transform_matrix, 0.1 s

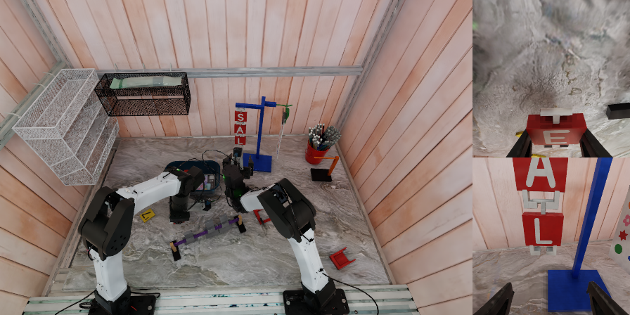R 510 -87 139, 97 -20 -11, -19 -98 4, 75. L 294 160 51, -1 23 -97, -99 -17 -3, 46. Camera -114 -51 893, 64 -2 -77, -3 -100 0
right matrix: 0.112 -0.194 0.975 0.510 0.014 -0.980 -0.196 -0.087 0.994 0.035 -0.107 0.139; gripper: 0.075
left matrix: 0.169 -0.986 -0.008 0.294 -0.958 -0.166 0.234 0.160 -0.232 -0.032 -0.972 0.051; gripper: 0.046

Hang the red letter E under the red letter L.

right matrix: 0.209 -0.235 0.949 0.478 -0.054 -0.972 -0.229 -0.104 0.977 -0.004 -0.215 0.138; gripper: 0.076
left matrix: 0.244 -0.967 0.071 0.314 -0.964 -0.234 0.124 0.138 -0.103 -0.099 -0.990 0.064; gripper: 0.040
